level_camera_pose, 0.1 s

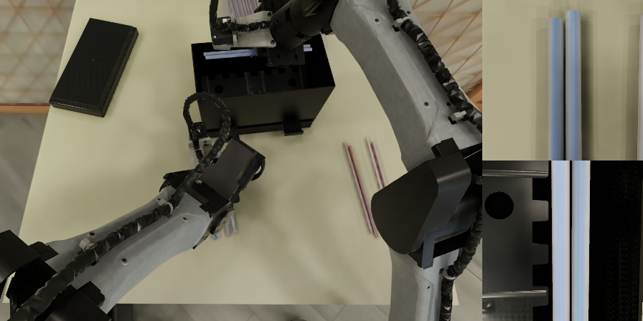R 45 471 393, -40 86 30, -13 -38 91, 12. L -45 627 209, -12 86 49, 98 2 21, 12. Camera 641, 4 93 37, 100 -4 0
R511618348460586530487462591012 L489657302488586549598502521012

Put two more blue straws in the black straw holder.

R511629349458589520486472595010 L489657302487586549598502521010
